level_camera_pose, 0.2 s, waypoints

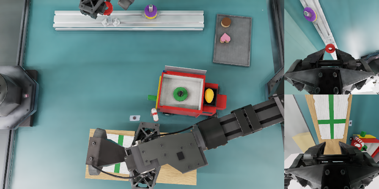R -16 663 -8, 0 100 0, 12 0 99, 53. L -138 680 431, 1 100 1, -40 1 -91, 40. Camera 796, -4 97 23, 100 4 0
R496666248500600500512500599053 L465670358501600501460501409040

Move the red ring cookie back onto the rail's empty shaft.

L466674357499600499460499409025
